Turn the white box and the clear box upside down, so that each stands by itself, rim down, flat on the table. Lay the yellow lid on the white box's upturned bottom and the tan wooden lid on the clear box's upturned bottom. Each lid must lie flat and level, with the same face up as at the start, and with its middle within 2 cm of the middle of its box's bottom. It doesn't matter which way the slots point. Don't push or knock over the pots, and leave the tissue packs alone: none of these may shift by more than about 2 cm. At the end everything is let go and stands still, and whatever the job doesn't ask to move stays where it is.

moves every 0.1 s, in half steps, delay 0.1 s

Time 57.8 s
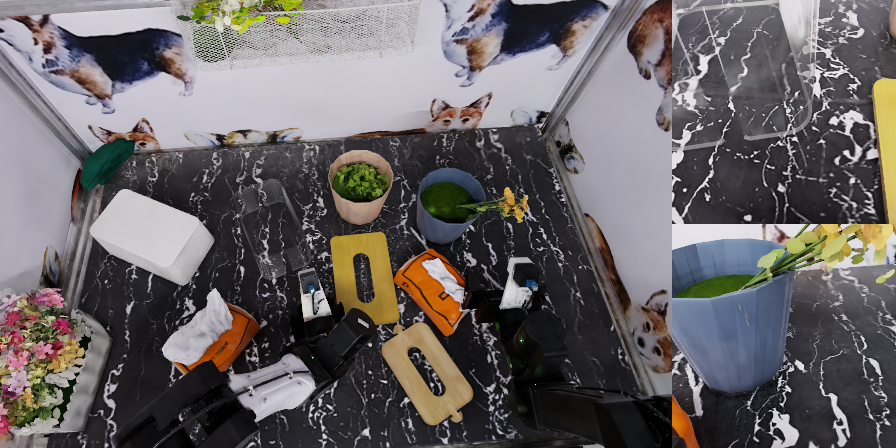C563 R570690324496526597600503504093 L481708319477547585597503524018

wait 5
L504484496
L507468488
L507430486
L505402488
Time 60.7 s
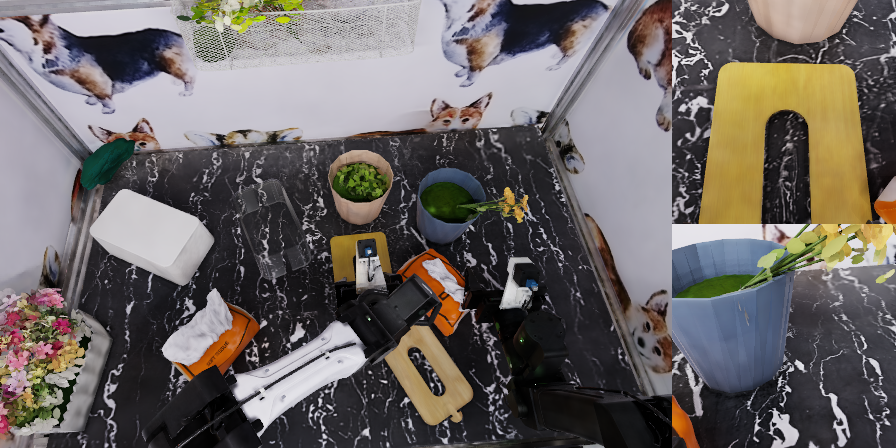C563 R570690324496526597600503504093 L509696320494570572600499509075

L504534496492502504500
L502530496492502504500
L502518498
L502504500
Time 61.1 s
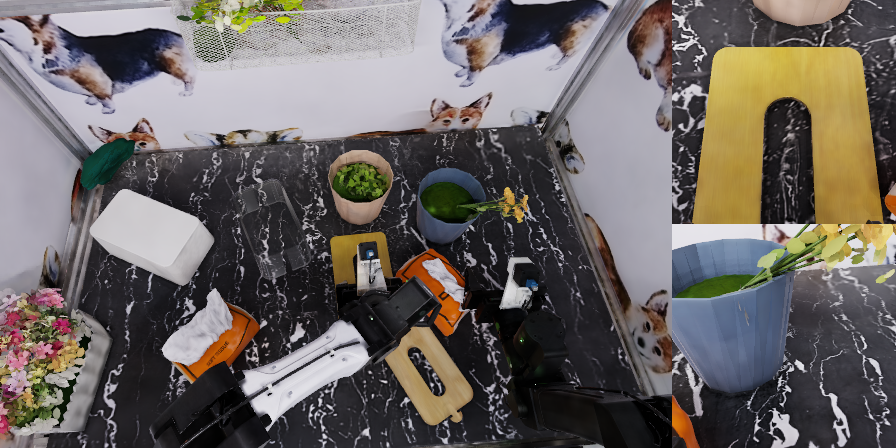C563 R570690324496526597600503504093 L509700319493572569600502509075

L502496502
hold
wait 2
L477514515490500500500
L455530528480500497500
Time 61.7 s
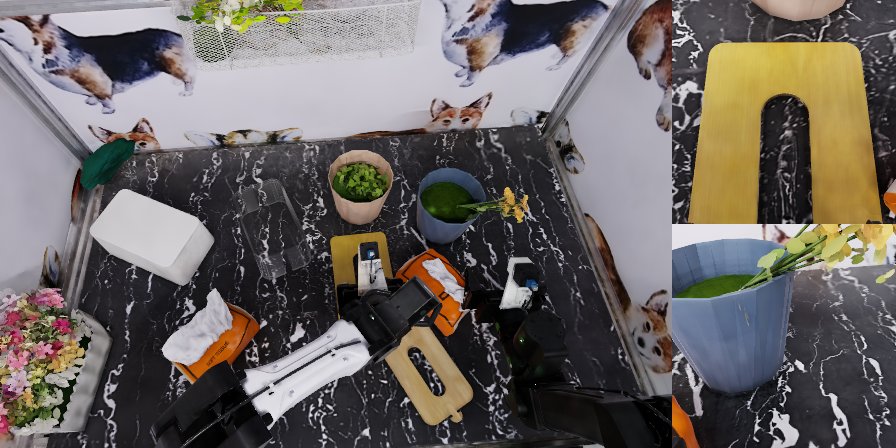C563 R570690324496526597600503504093 L510701319493573568600501508075

L457528526482500499500
L449530528480500501500
L455534518478504501500
L465542510478506501500
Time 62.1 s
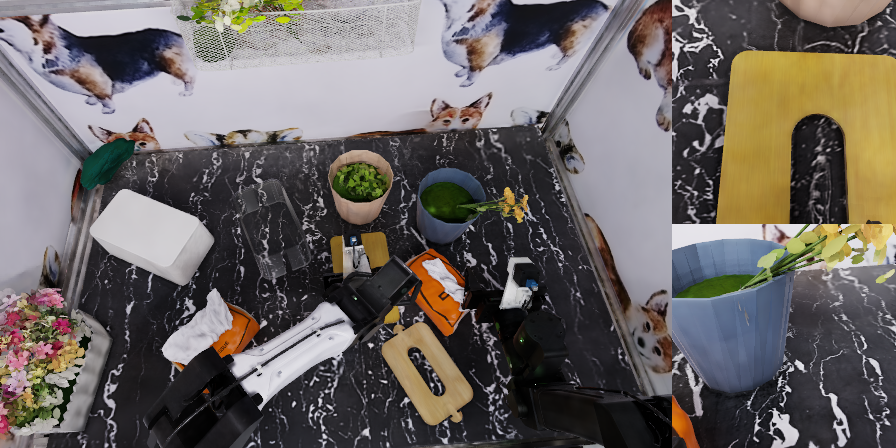C563 R570690324496526597600503504093 L503703324494579562599499511075

L472548507482506503500
L482554501488506503500
L490558496492506504500
L494554494496504504500
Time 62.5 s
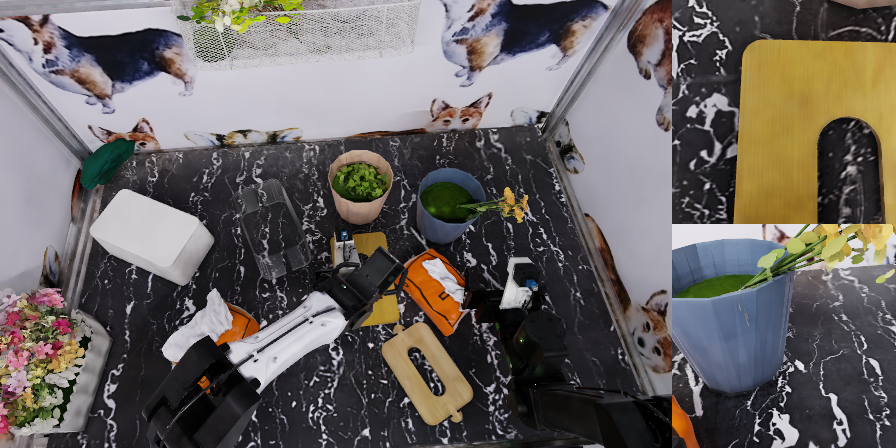C563 R570690324496526597600503504093 L500709325495583556600500509075

L494552498
L494538498
L494524498
L492520498
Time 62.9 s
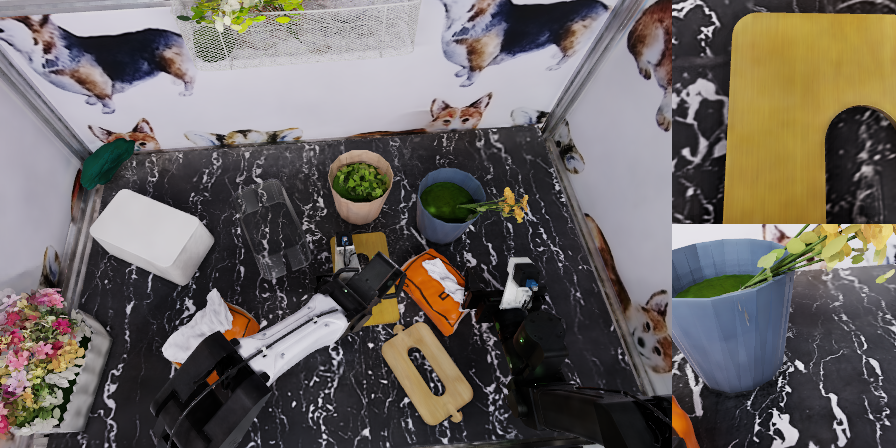C563 R570690324496526597600503504093 L500713325495583556600500509075

L492520496
L492520496
L492520496
L490520494498502502460
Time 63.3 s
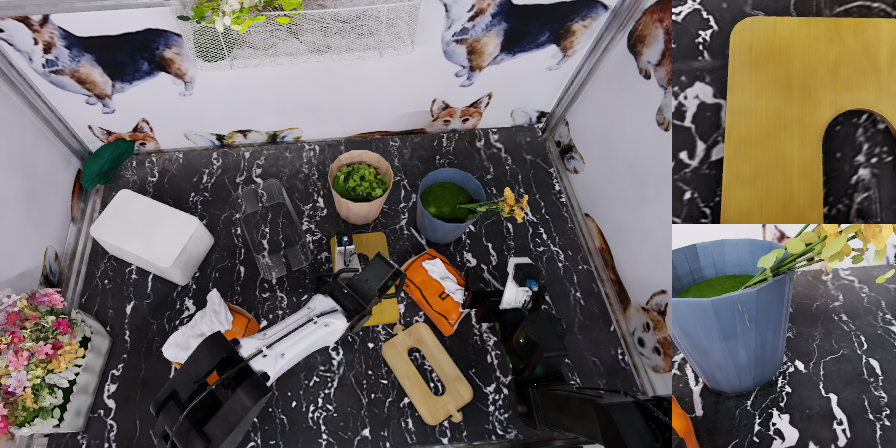C563 R570690324496526597600503504093 L501713326495582557600500509075

L490520492496502502460
L492518490494502502460
L493518488492502502460
L493518488492500502460
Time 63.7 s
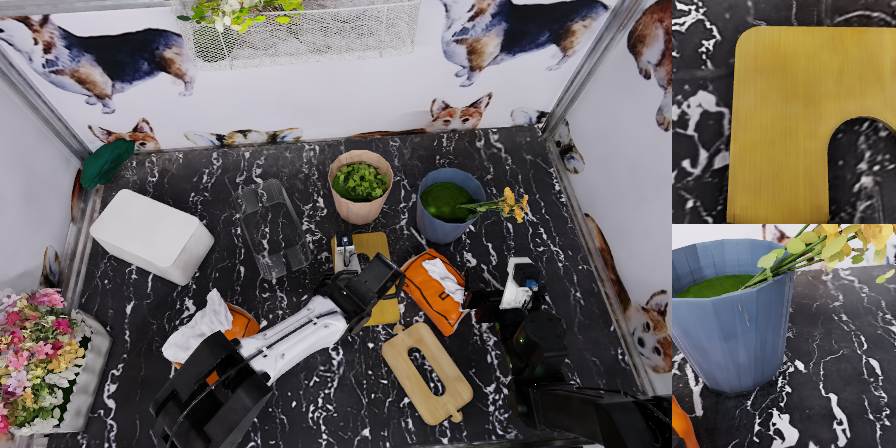C563 R570690324496526597600503504093 L500713326495581559600500509041

L493518488492500502460
L493486478492500502490
L493454468492502502490
L495418470492502502490
L495382474494500502490
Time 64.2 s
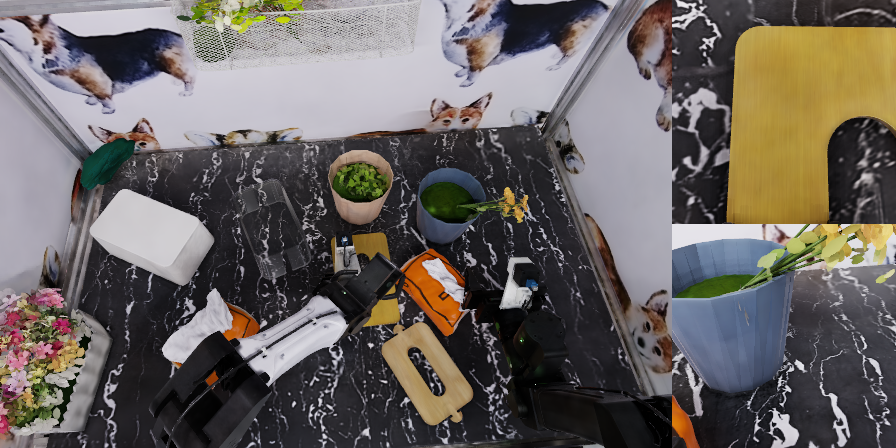C563 R570690324496526597600503504093 L499712325494582556600501508041

L499390486
L506404496504500494490
L508426500506498492490
L510438502508498492490
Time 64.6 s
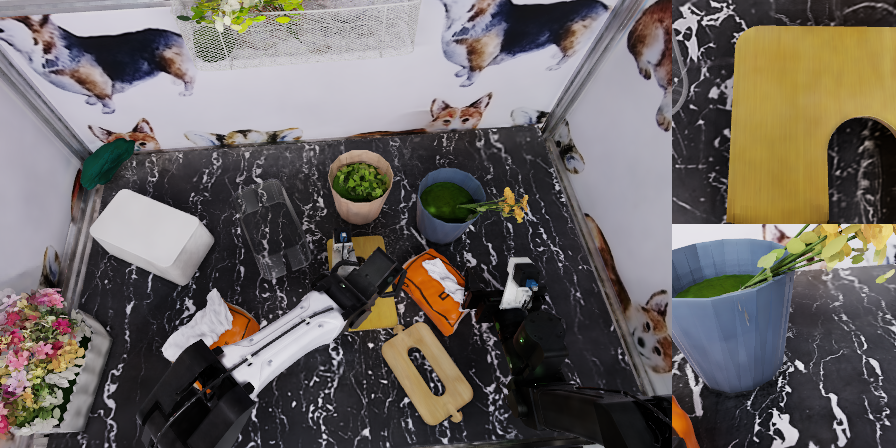C563 R570690324496526597600503504093 L498706322492585552600505508041

L514438507510498490490
L516436511513498489490
L516440511512498491490
L512452511510498492490
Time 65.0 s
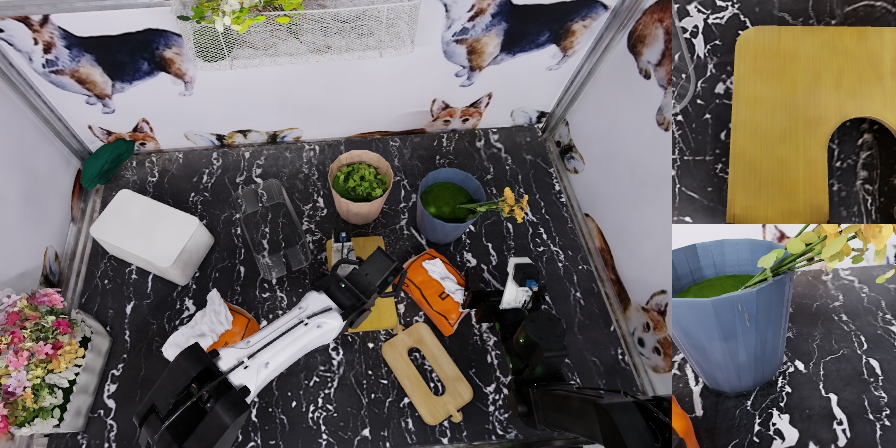C563 R570690324496526597600503504093 L498703322493585552600504508041

L506476506506498496490
L496500502
L492510500
L492510500
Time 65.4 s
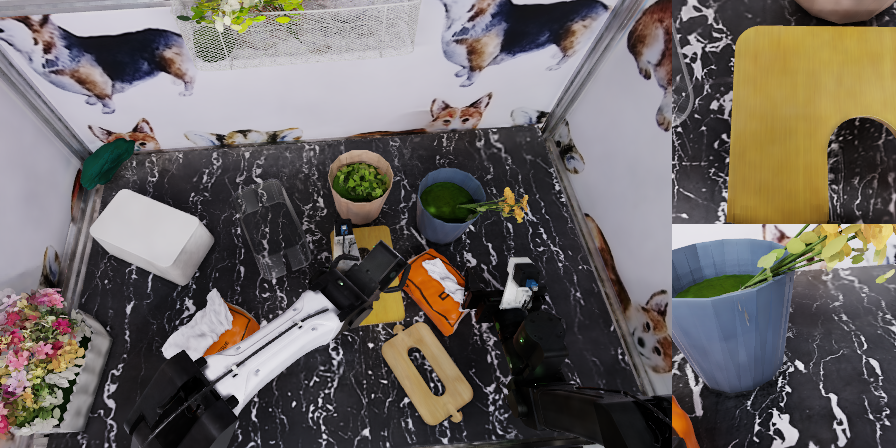C563 R570690324496526597600503504093 L500697323496583556600499508041

L494510500
L494510500
L496510498
L496510498
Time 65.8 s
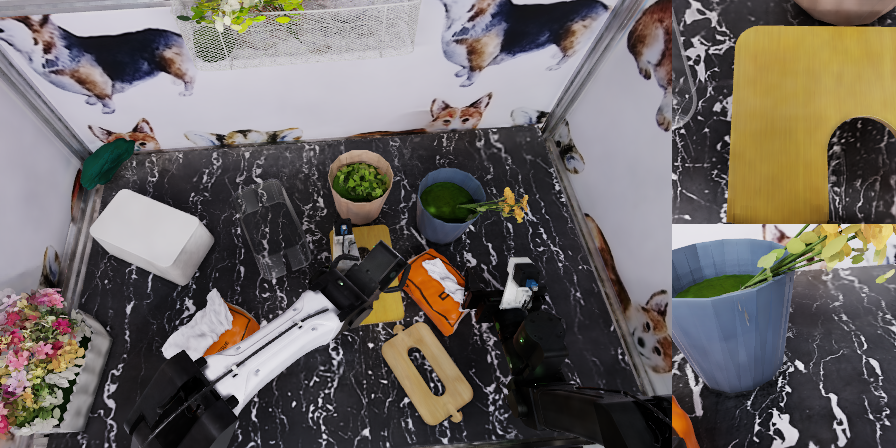C563 R570690324496526597600503504093 L500697323495583556600500509041

L496512498
L496510498
L498508498
L500506500
L500504500
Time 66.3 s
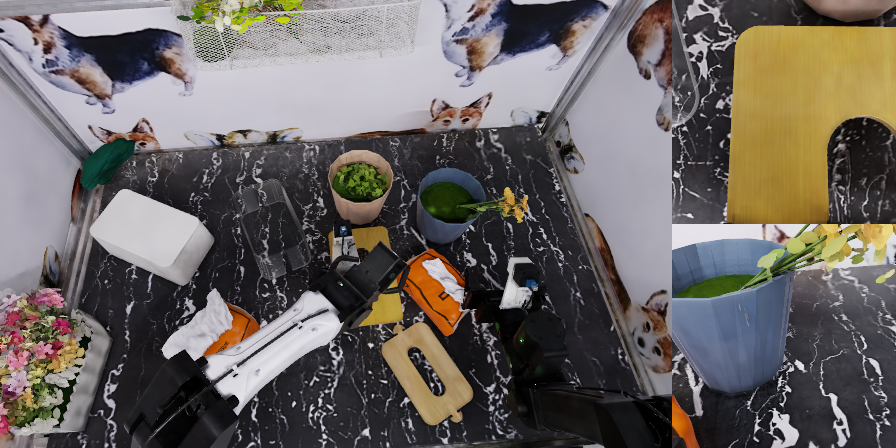C563 R570690324496526597600503504093 L499698323495583556600501509041

L502504500
L502504500
hold
L500504502
L500504500
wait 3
L496460490
L493416478500496500490
L487376469500494500490
L487338467504490496490
L485360473506492494490
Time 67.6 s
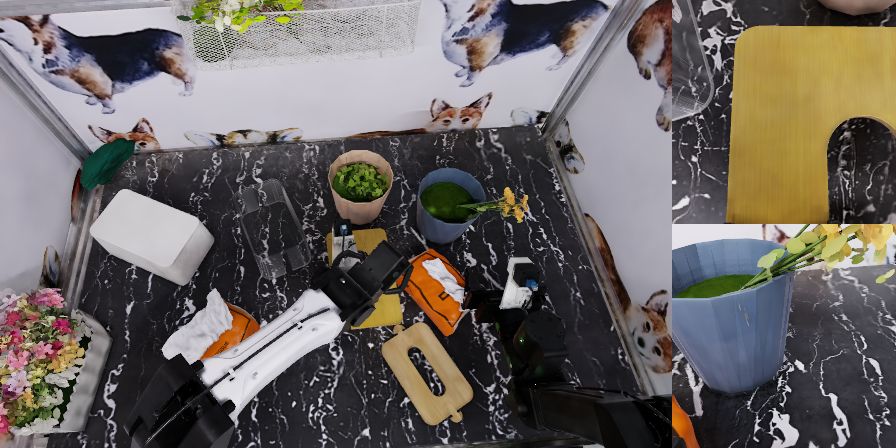C563 R570690324496526597600503504093 L499692320492584553599503510041

L457384480504484496490
L429414483500476500490
L410438492500470502490
L396448505502464500490
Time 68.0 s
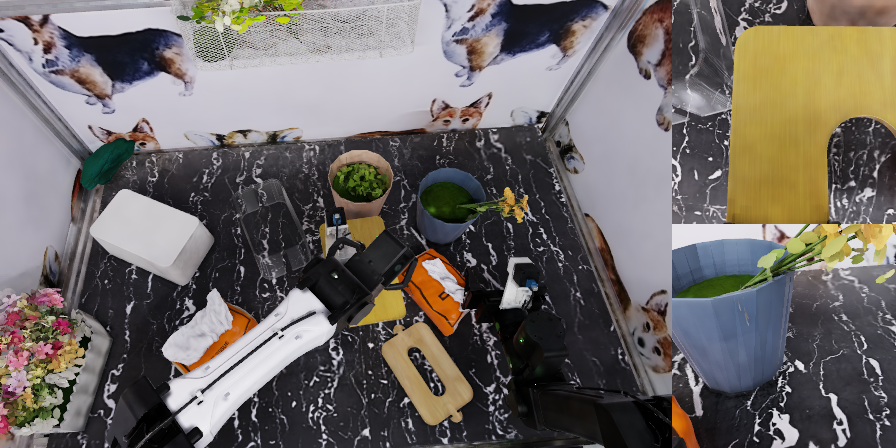C563 R570690324496526597600503504093 L494678317488584553598503517041

L391452513506462496490
L389464511506462498490
L393474509504464498490
L397476509504464498490
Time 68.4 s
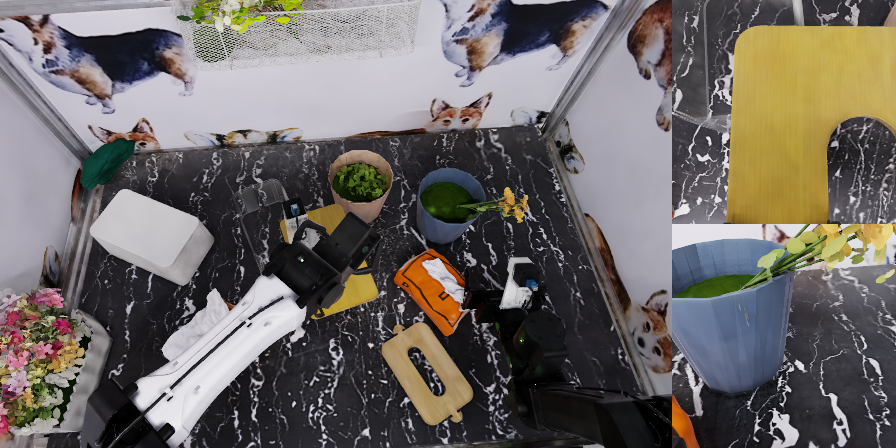C563 R570690324496526597600503504093 L480676321480584551594503534041

L426474505504474498490
L426472505506474498490
L420472504506472498490
L404472508506468498490
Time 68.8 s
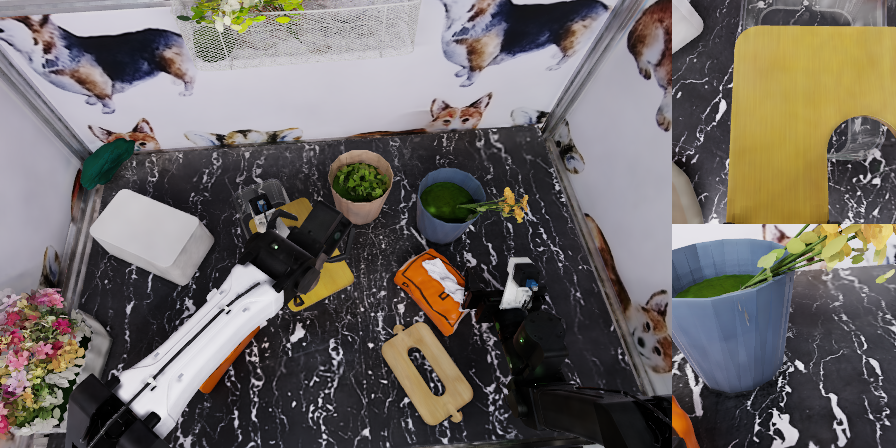C563 R570690324496526597600503504093 L469676323472584547588503546041

L422470504506474498490
L424470505506474498490
L422472502504472498490
L408476504504468498490
